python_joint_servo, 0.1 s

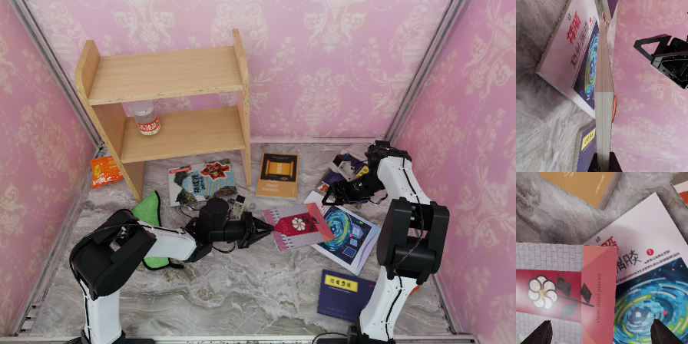R joints -10 110 90 -67 -33 -28, 383 -285 118, 13 52 -84, 35 -82 -45, 68. L joints -41 112 51 41 35 -79, 302 -91 94, 19 -94 -29, 8 -28 96, 8. Camera -121 -53 877, 63 0 -78, 0 -100 0
right.servo_j([-0.183, 1.918, 1.578, -1.175, -0.574, -0.495])
right.gripper.move(0.068)
left.servo_j([-0.711, 1.960, 0.886, 0.712, 0.619, -1.379])
left.gripper.move(0.008)

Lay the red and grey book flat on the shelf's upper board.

right.servo_j([-0.183, 1.908, 1.578, -1.172, -0.579, -0.495])
right.gripper.move(0.069)
left.servo_j([-0.713, 1.959, 0.896, 0.710, 0.621, -1.377])
left.gripper.move(0.000)
